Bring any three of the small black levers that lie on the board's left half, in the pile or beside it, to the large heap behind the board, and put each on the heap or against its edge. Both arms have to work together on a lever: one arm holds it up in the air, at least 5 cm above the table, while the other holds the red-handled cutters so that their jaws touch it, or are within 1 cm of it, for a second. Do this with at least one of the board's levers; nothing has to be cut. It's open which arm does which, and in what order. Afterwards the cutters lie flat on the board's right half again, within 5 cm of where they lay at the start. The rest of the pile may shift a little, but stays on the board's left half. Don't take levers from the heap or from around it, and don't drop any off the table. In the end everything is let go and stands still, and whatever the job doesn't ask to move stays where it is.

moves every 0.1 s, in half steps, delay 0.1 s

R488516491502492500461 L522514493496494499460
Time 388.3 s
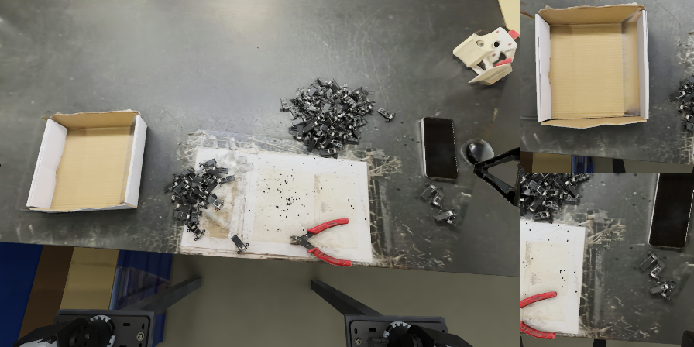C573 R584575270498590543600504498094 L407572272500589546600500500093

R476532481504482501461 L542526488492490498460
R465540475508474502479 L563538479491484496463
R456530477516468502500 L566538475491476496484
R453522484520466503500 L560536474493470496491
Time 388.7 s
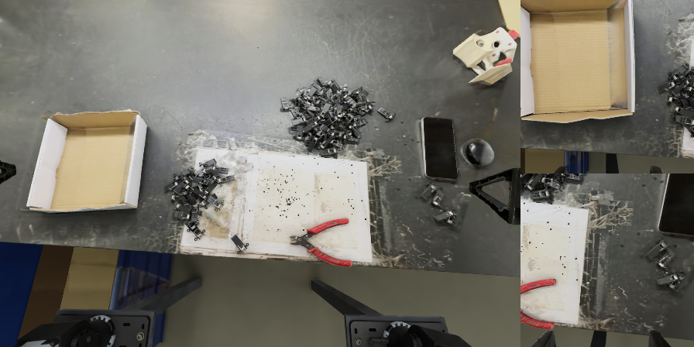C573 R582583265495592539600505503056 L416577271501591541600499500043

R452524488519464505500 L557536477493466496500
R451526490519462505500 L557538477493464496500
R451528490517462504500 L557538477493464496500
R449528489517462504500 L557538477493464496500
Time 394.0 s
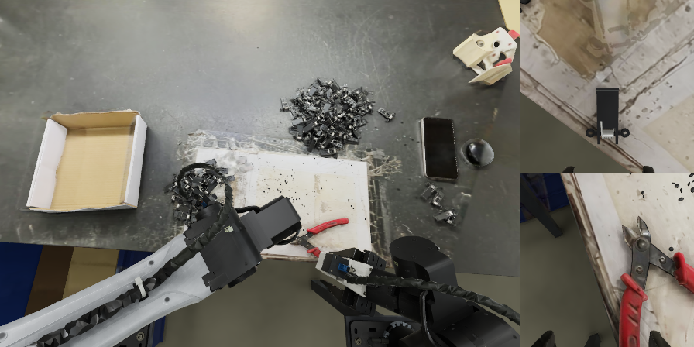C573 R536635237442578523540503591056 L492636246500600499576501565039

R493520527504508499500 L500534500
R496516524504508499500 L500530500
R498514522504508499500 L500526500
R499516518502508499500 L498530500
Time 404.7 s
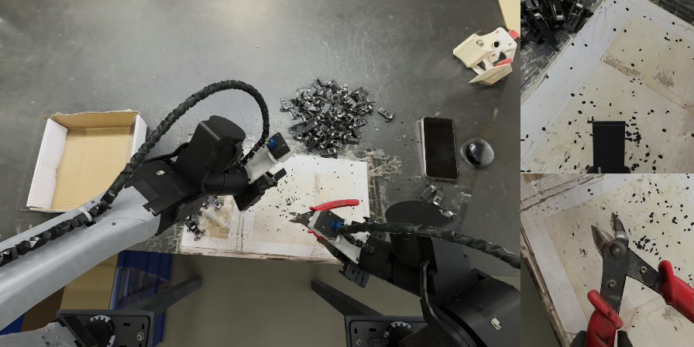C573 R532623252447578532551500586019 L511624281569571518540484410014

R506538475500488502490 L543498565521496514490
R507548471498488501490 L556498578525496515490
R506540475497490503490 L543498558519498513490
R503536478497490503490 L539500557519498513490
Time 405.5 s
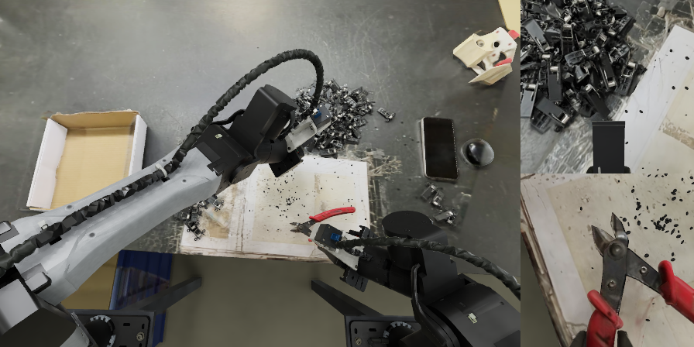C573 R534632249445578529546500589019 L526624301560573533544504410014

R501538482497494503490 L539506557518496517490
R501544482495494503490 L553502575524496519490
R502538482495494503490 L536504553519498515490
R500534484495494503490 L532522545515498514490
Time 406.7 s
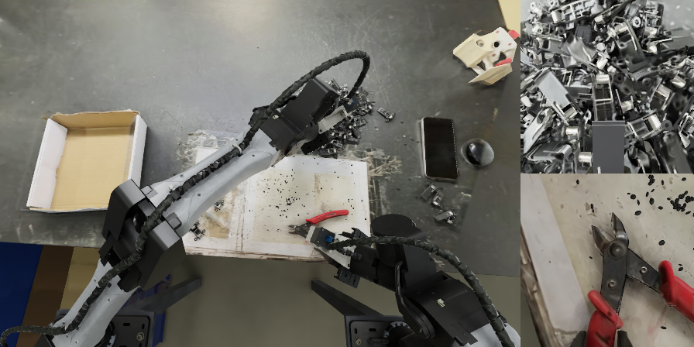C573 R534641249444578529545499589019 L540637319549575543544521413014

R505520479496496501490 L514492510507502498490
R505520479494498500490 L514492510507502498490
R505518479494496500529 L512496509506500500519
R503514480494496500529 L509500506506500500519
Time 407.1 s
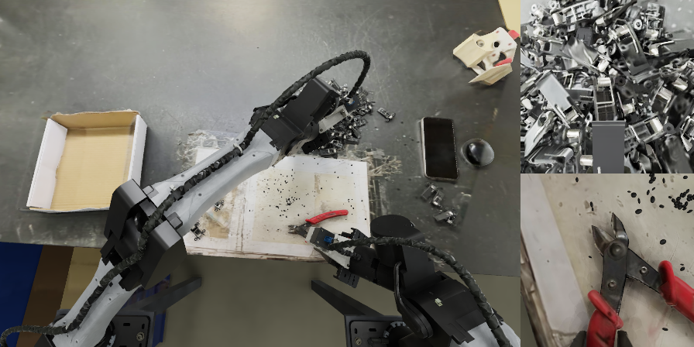C573 R534642248444578529545499589021 L540637320550575544544522413015

R501506488496496501523 L507500504504500501516
R502504490 L506500501
R503482488 L495478495
R505460487 L481458485
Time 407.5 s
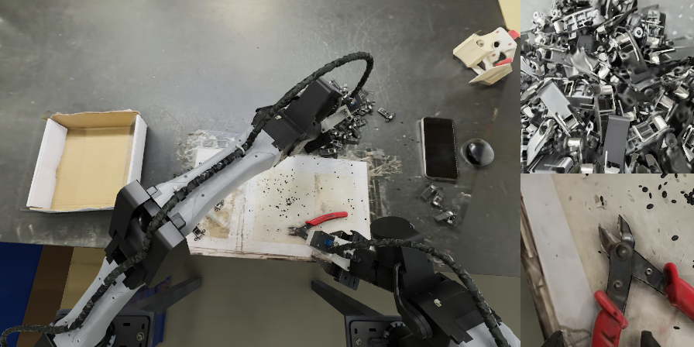C573 R534643247443578527543500590046 L542637320550574545544523413032

R514420487 L459436467498510508500
R521388489 L442404452499518512500
R536394488494514499500 L435382448500528515500
R547422477488524497500 L430386443500534515500
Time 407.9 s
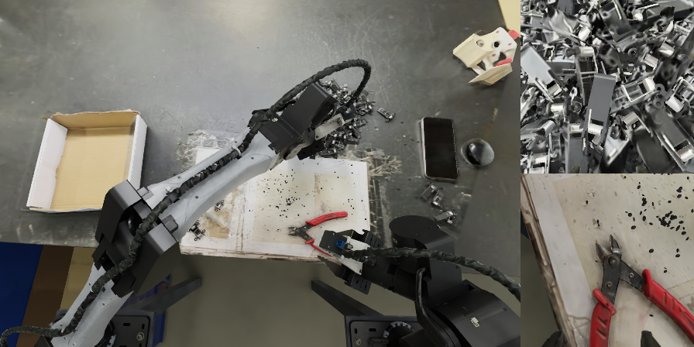C573 R536629248442575531545497589046 L536637315545579541538524411032

R543464470483524496500 L437420455499530512500
R548472473483530496524 L426464448493532519500
R555466485486536497524 L422490443490534524500
R551464494490536498513 L430494443488530522500
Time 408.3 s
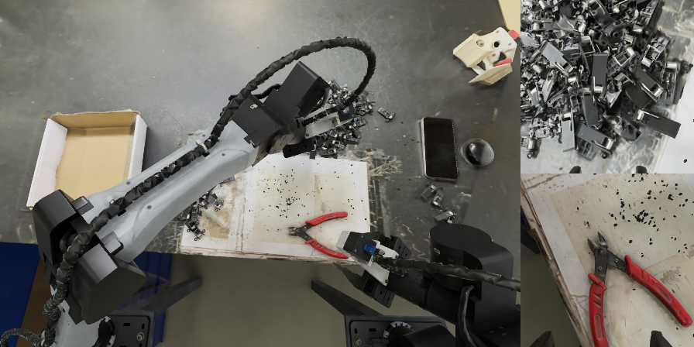C573 R542621245445575536554499584063 L528627309544583535522528407032

R555460495493538496500 L428478441491532520500
R557458494493540496500 L425466440494534517500
R551464494493536496500 L432462443495530513500
R555462495493540496500 L428464443494530515500
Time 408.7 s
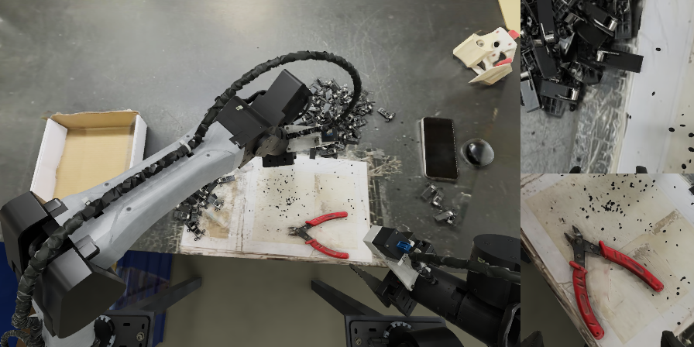C573 R550614246452575545568499573070 L518630302537590525504525403032

R557460494492540498500 L426470440491532518500
R551462494493536496500 L432478443492528516500
R547462495495534497500 L425480438489530518500
R541466492495530497500 L420480434489534520500
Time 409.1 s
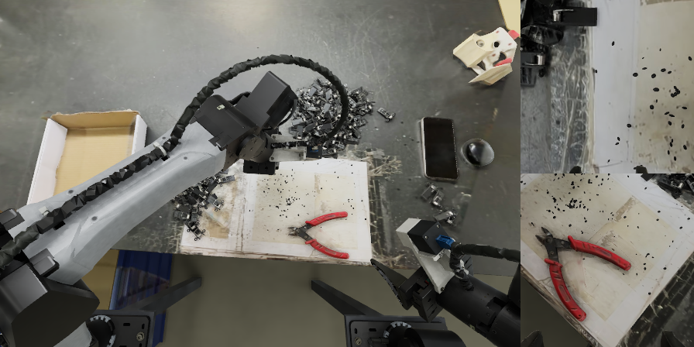C573 R557609246461576552580500560070 L509629296531593519488523403032

R537472493495526497500 L428478441490530516500
R528480495497520497500 L423478437489530518500
R514488493497512497500 L418480432491532520500
R510492494497508497500 L425482438491528518500
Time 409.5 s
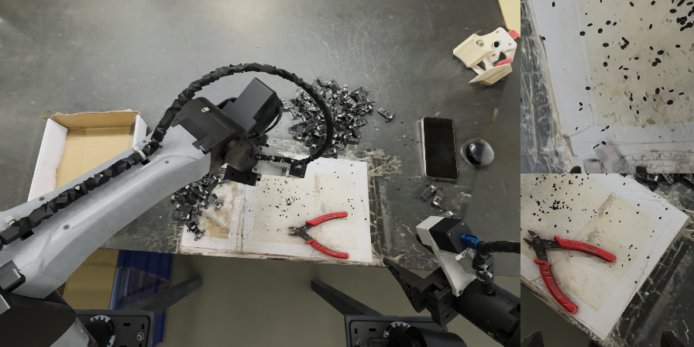C573 R561606246466576555586501552070 L500630289523597511472518406032

R509490496499508498500 L419480438490528522500
R509490498499508498500 L416482440492528523500
R509488498499506498500 L420484442492526523500
R506490500499506498500 L422484443491524520500
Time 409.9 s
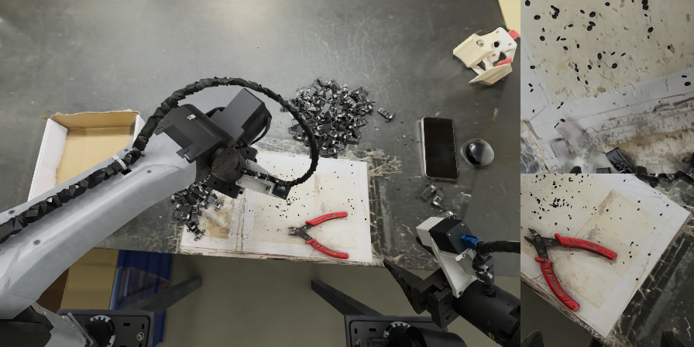C573 R562606245467577554586501551070 L492631283515599506457512411032

R506492500 L430482451491522518500
L434484452492518516500
L439482456492514515500
L446482460493512513500
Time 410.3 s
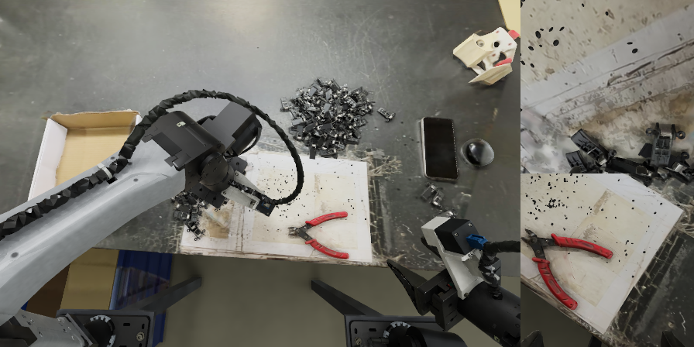C573 R563605245469578555587501549070 L485631278507600503446506416032

L452480463493510511500
L455482466494508509500
L455482466494506509500
L456482464494506509500
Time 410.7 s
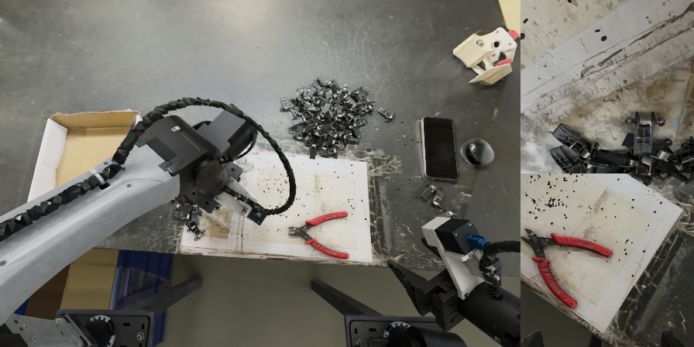C573 R563605245469578555587501549070 L481631276503600502441504420032

L455482466494504509500
L459482467494502509500
L466482471492500506500
L470482474493500504500
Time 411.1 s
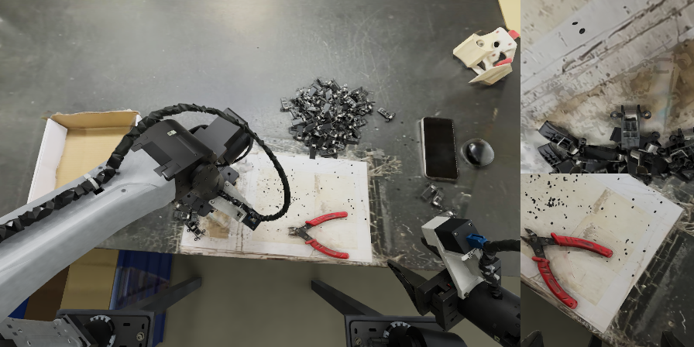C573 R563605245469578555587501549070 L479631274500600502438502421032

L471482474493498504500
L471482474493498504500
L471482474493498504500
L477484478495498503500
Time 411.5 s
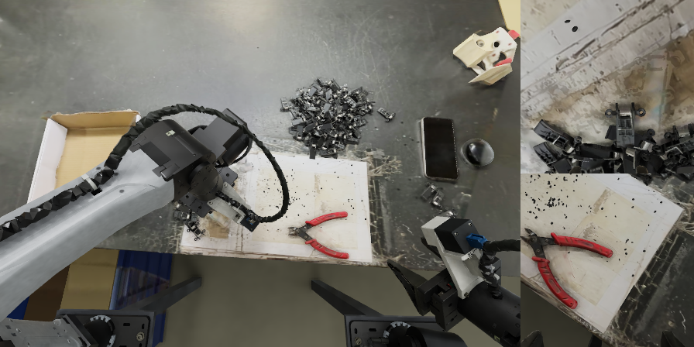C573 R563605245469578555587501549070 L478631273499600501438501422032

L486488484
L492496490
L497502495
L500504498
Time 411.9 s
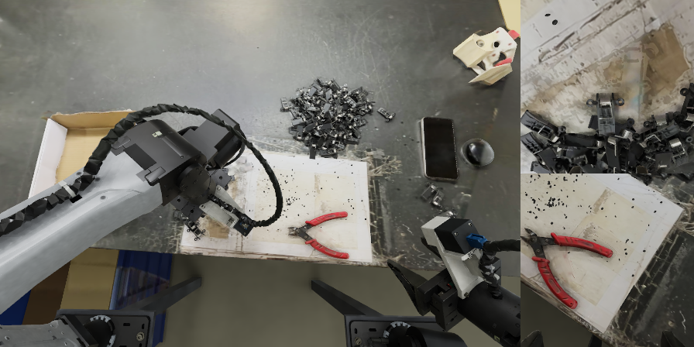C573 R563605245469578555587501549070 L475628271498600500438499421032

hold
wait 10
L508522500498498500500
L513542499498496500500
L513556497
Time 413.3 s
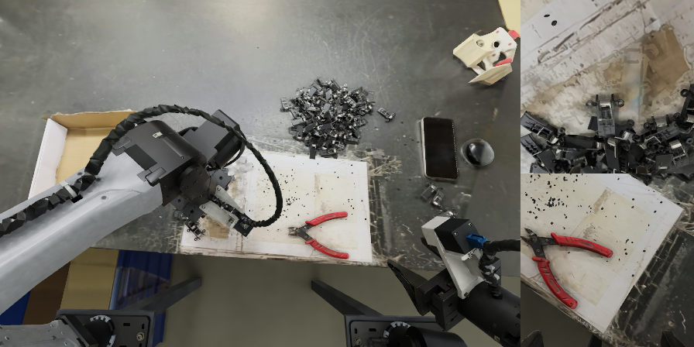C573 R563605245469578555587501549070 L475629271499600500438499421032

L511564497
L511558499500494502500
L510542501
L510534501
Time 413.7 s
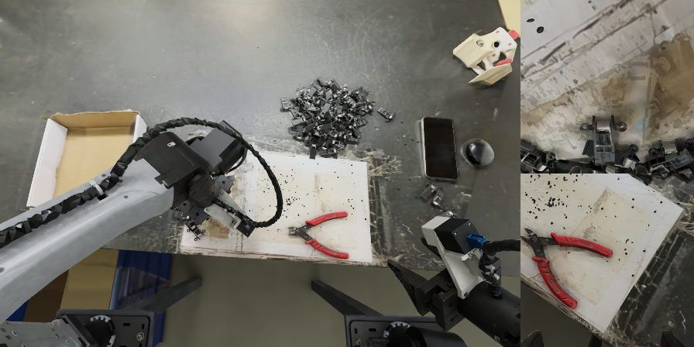C573 R563605245469578555587501549070 L476637271499600499440499420032

L508532502
L504534499
L503536497
L503530497
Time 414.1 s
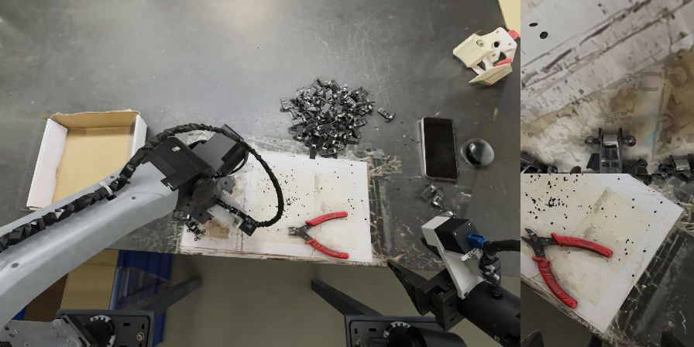C573 R563605245469578555587501549070 L476639271500600501441500420032

L503530497
L503530497
L501528494
L501524494
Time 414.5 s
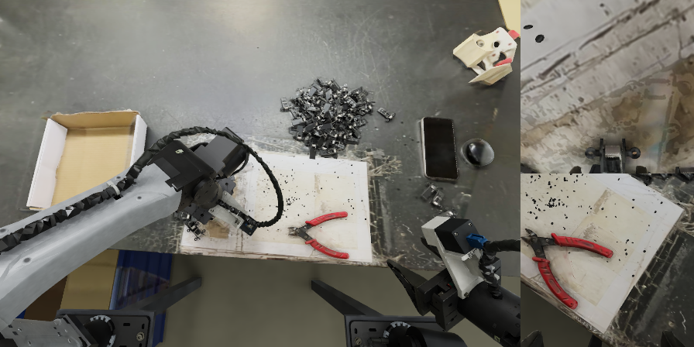C573 R563605245469578555587501549070 L476642272500600501441501420032

L501518494
L501516494
L500516494
L500516494
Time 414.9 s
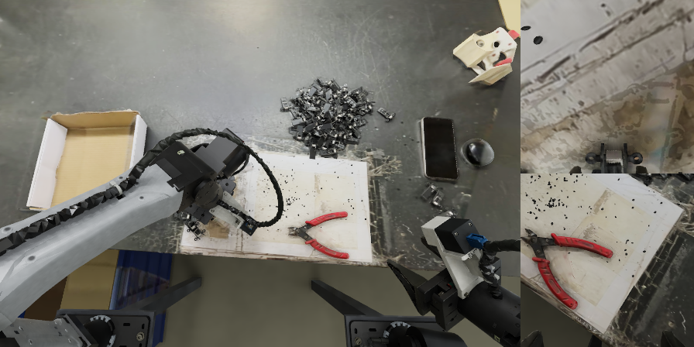C573 R563605245469578555587501549070 L477642272500600501441501419032

L500514494
L499510496
L498504500
hold
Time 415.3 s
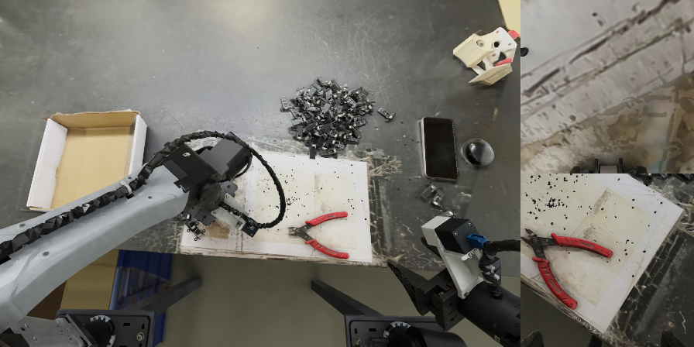C573 R563605245469578555587501549070 L477644271498600499441499419032

L498500501500500500469
L498500501500500500469
L498500501500500500487
L498500501500500500487
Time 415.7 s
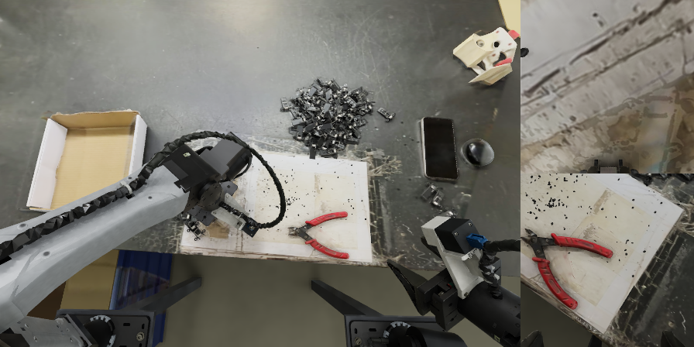C573 R563605245469578555587501549070 L477644271498600499441499419014

L498500501500500500487
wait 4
L505476495
L510452492
L517418498502492490490
L527386509507482479490
L545386528512472470490
L560400542513468464490
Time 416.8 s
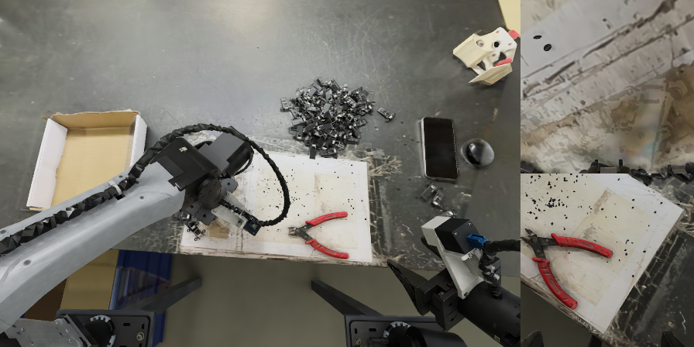C573 R563605245469578555587501549070 L478637271501600500444500417014

L558430539510470469490
L561454544508470469490
L569466555508468467490
L566474556508470469490
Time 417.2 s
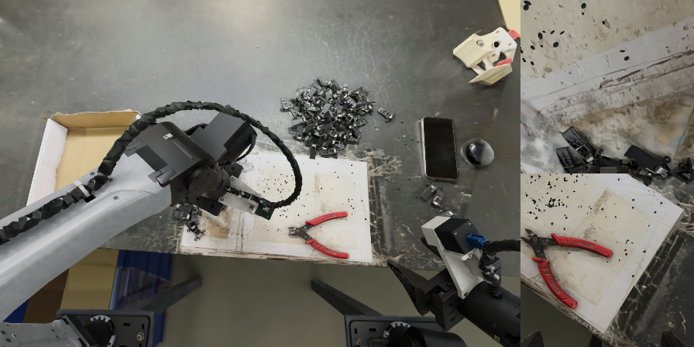C573 R563605245469578555587501549070 L486629276513599506456511411014

L574478564508468467490
L577476569509468465490
L574474566511472466490
L577470569511470464490
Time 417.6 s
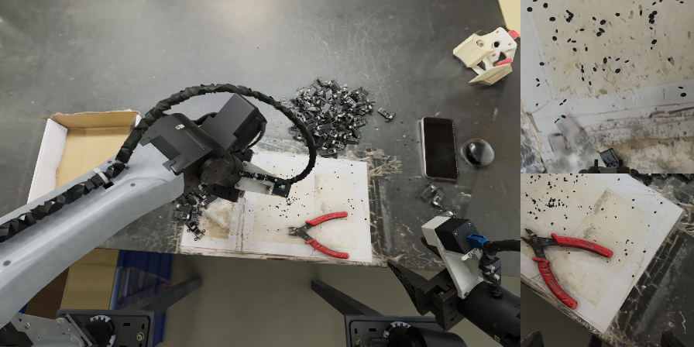C573 R563605245469578555587501549070 L494628283522597511470518406014

L581468572514468462490
L575468569513470464490
L581468572514470462490
L584466575514468462490
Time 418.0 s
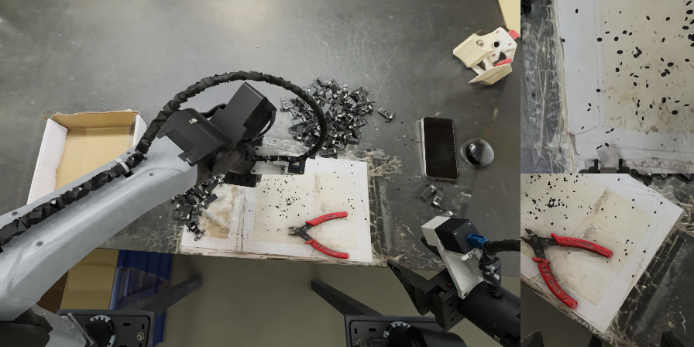C573 R563605245469578555587501549070 L503628291532593519486524404014

L581464570513472464490
L585462571516472463490
L589460572516470461490
L582460566515472465490
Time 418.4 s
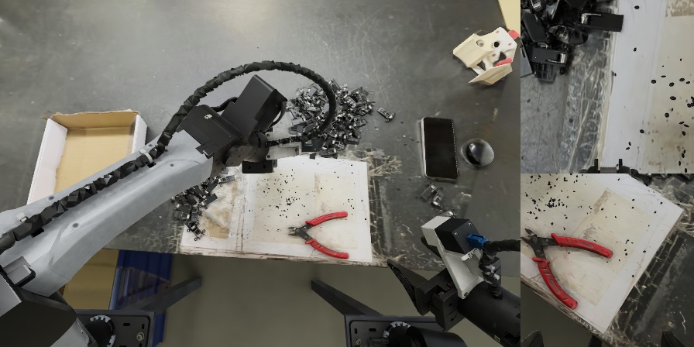C573 R563605245469578555587501549070 L511628300539588527503528404014

L583458573518470463490
L583456579518468461490
L576456575519470466490
L579456578520468464490
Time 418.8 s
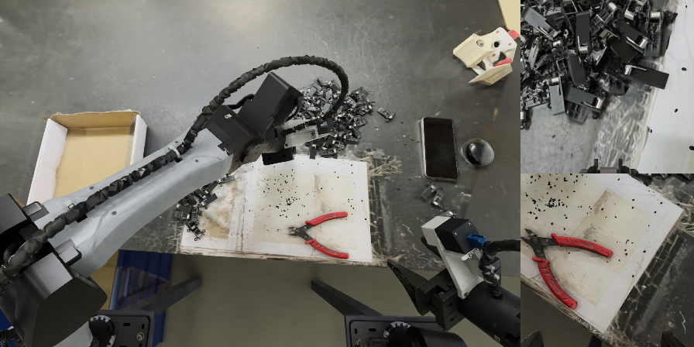C573 R563605245469578555587501549070 L521628308546581536519530407014

L579454578520466462490
L573454572519470466490
L574466573516476471490
L574476574514482477490
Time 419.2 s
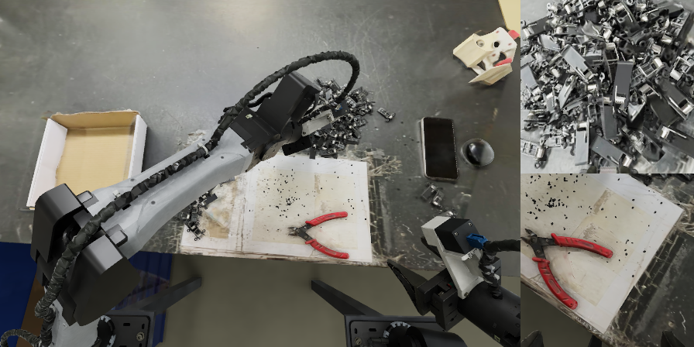C573 R563605245469578555587501549070 L531628316550574545535531411014

L562480563513488483490
L544504544509492490490
L531522531506494493490
L529520526506496493490
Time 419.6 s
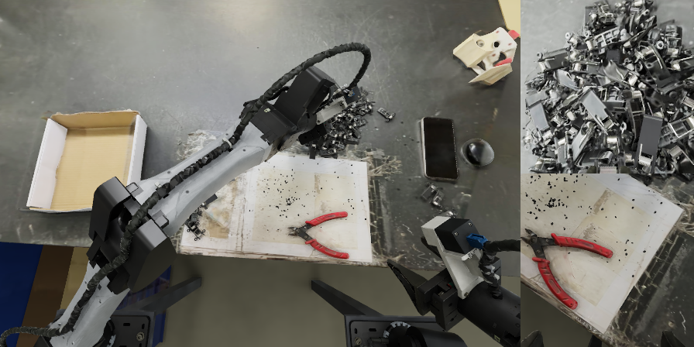C573 R563605245469578555587501549070 L539631324552569550541531414014

L524516520506496493490
L521494516508496494490
L519474515509496490490
L519462515511498490490
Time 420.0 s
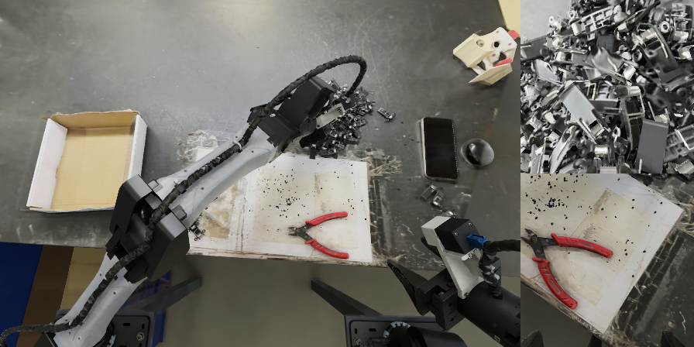C573 R563605245469578555587501549070 L540638326551571549541530414014

L517468513509498490490
L517466513509498490514
L517466515511498490514
L515468512508498492512
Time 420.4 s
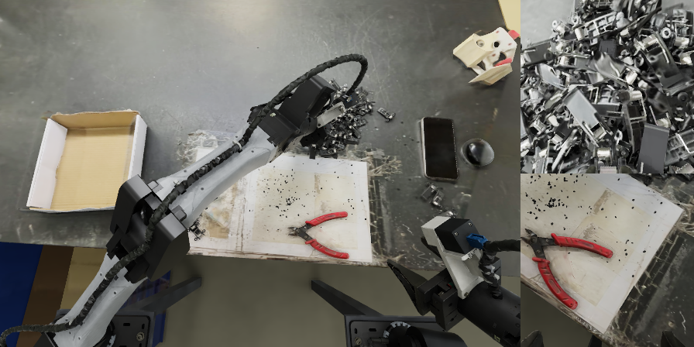C573 R563605245469578555587501549070 L541637326551570550541531414020

L512476509508498494500
L499470498
L485462486
L456442464491500510500
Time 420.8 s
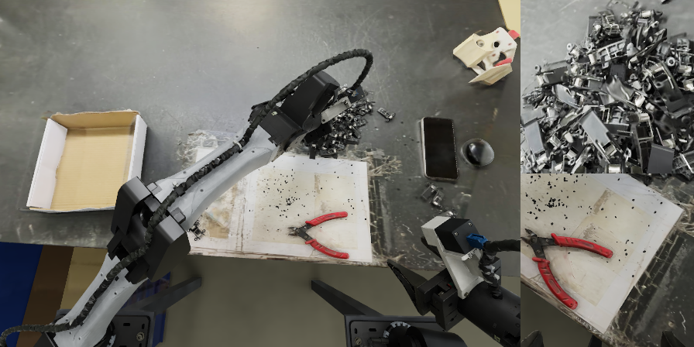C573 R563605245469578555587501549070 L542634327553567552543532416026

L432400450486502515500
L419382446485504517500
L409396444485506519500
L403442442481506524500
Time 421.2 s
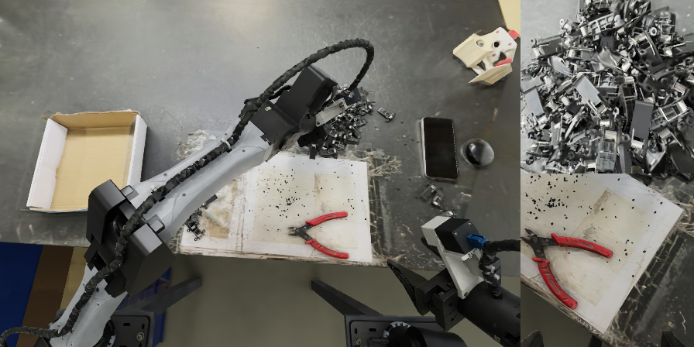C573 R563605245469578555587501549070 L535623320548573548541530414026

L395494440474508530500
L393518436469508533500
L394518432469510531500
L396500430472510528500
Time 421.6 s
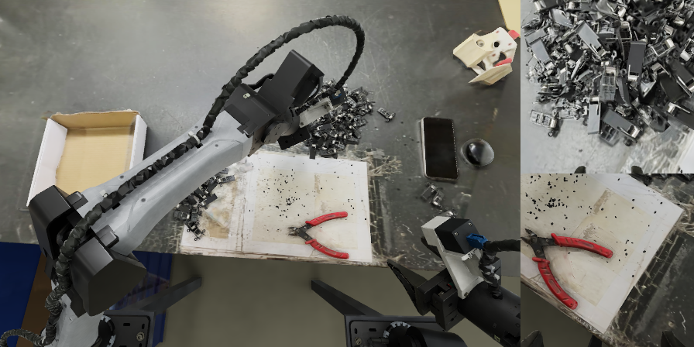C573 R563605245469578555587501549070 L523625314539583540537526411026

L398484431475512525500
L401478434476512523500
L401482434475512525500
L398490431473510526500
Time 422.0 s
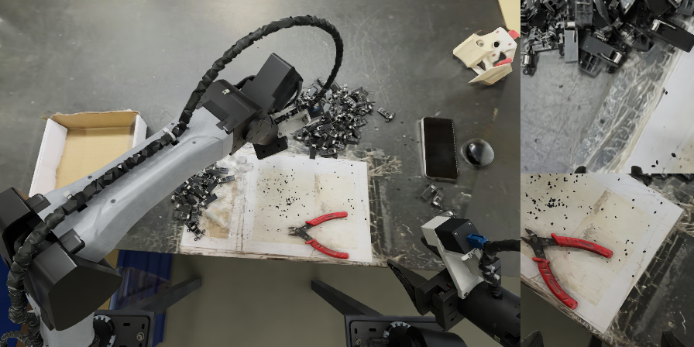C573 R563605245469578555587501549070 L510627307528591529531520407026

L397494426471510526500
L394494423470510528500
L395490424471510526500
L401488427473510524500
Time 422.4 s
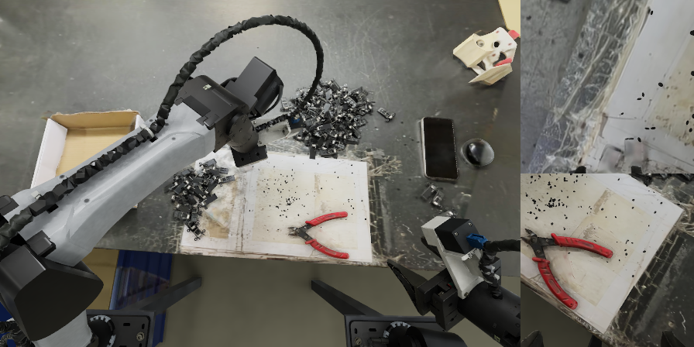C573 R563605245469578555587501549070 L498629300517597518527513405026

L422484441479508519500
L431484445482508516500
L434484450483508516500
L434484450483506516500
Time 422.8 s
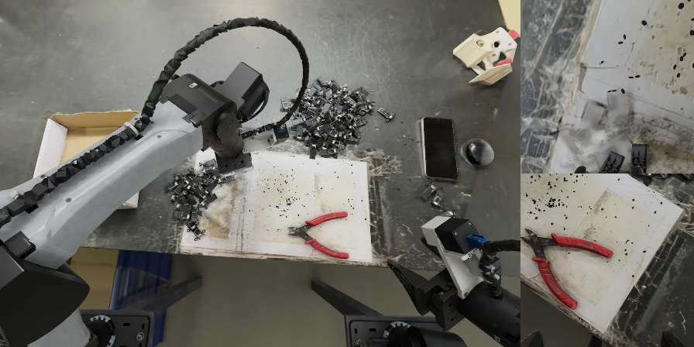C573 R563605245469578555587501549070 L489631295510599510524507403026

L437480455484506514500
L442478459486504513500
L446478460487504511500
L450478461487504509500
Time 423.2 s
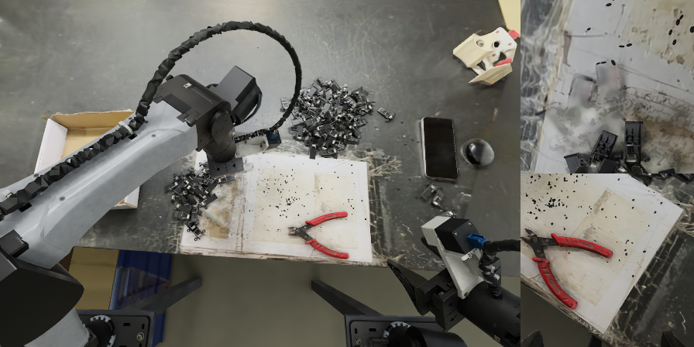C573 R563605245469578555587501549070 L485631293505600505523504403026

L452478461487504509500
L452478461489504510500
L452478461489504510500
L457478464490504508500
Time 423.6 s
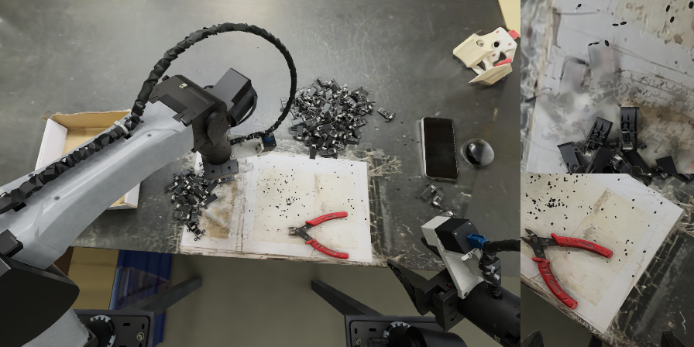C573 R563605245469578555587501549070 L482632291502600503522502403026

L465476468490504506500
L468476471492504506500
L470476472493504504500
L470476472493504504500
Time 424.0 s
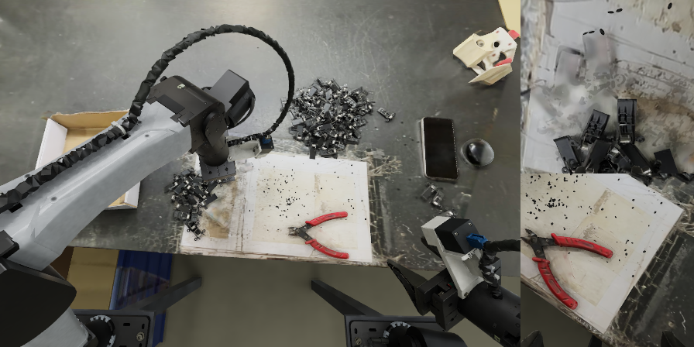C573 R563605245469578555587501549070 L480632290501600502522502402026

L470476472493504504500
L475478475493502504500
L484486482495502503500
L491498487
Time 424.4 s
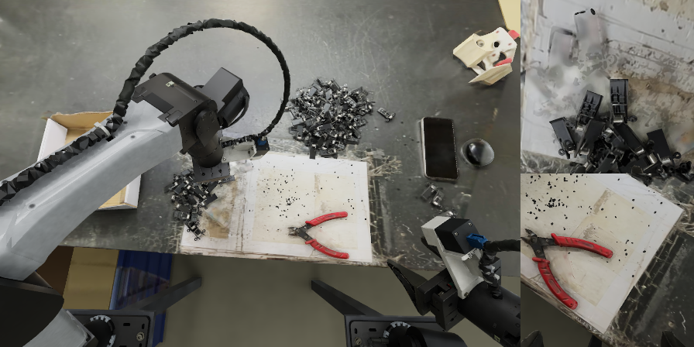C573 R563605245469578555587501549070 L478629288500600501521501402026

L496504493
L499504498
hold
hold
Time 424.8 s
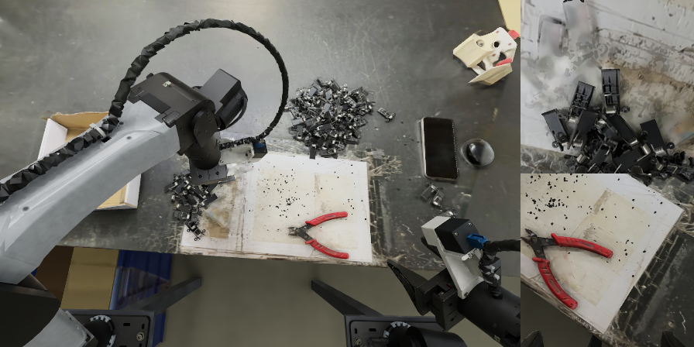C573 R563605245469578555587501549070 L477628287499600499520499402026

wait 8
L506522500
L511542497500498500500
L512556495
L515556500
L516550502
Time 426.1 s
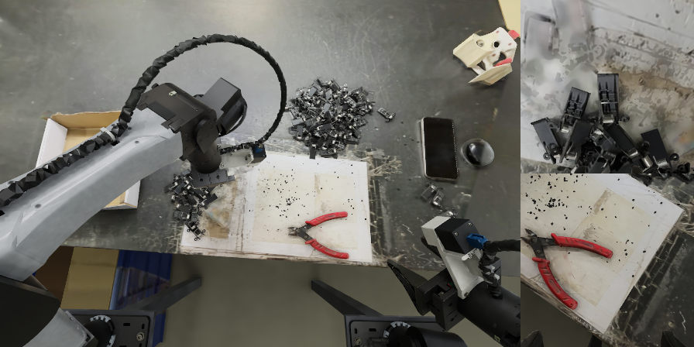C573 R563605245469578555587501549070 L476633286498600499520499402026

L516540504
L514540502
L511540499
L509544496
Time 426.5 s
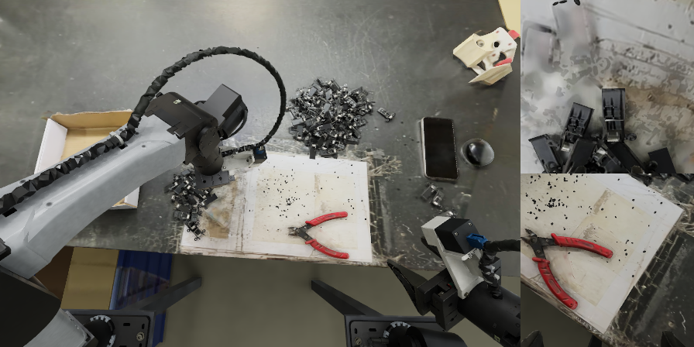C573 R563605245469578555587501549070 L477637287500600501521501402026

L508542494
L508538494
L508536494
L507536496
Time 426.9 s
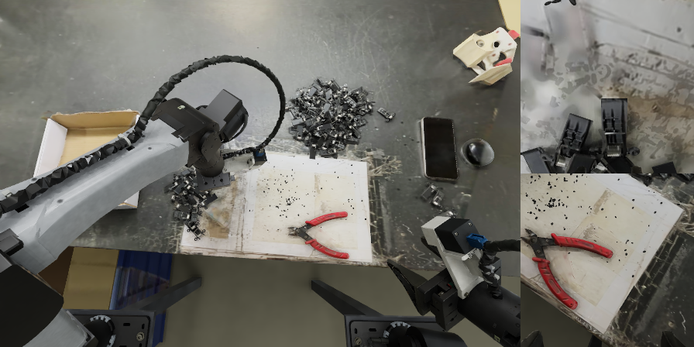C573 R563605245469578555587501549070 L477640287500600501521501402026

L508534494
L506532493495498503500
L506526493495498503500
L506524493495498503500
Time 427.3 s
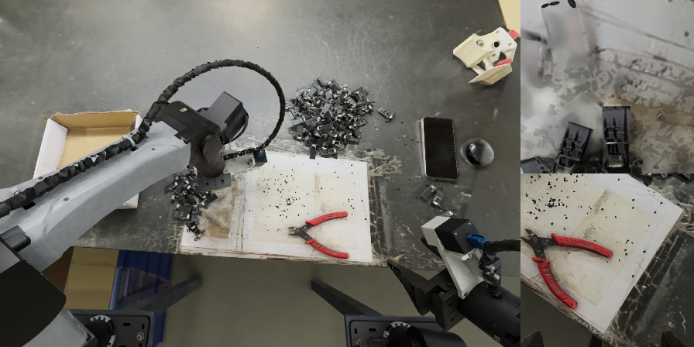C573 R563605245469578555587501549070 L477642287500600501521501402026

L506524491495498503500
L506524491495498503500
L504520493
L503510495
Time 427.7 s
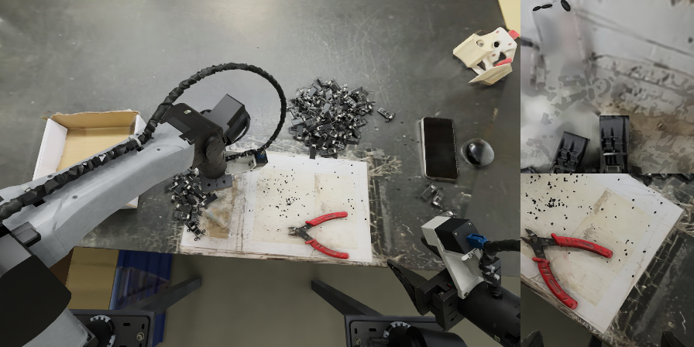C573 R563605245469578555587501549070 L478644287499600500521500402026

hold
hold
L500500500500500500474
L500500500500500500474
